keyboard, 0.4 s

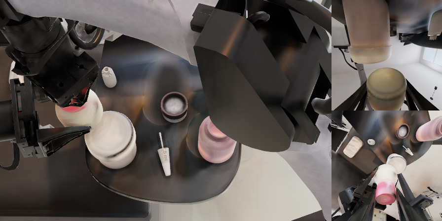R -155 528 271, 3 100 1, 73 -1 -68, 39. L -157 589 270, 96 15 23, -23 -1 97, 64. Camera 1328, -4 91 41, 100 5 0

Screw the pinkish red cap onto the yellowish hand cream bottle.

R> a1 f1 x5 L> x40
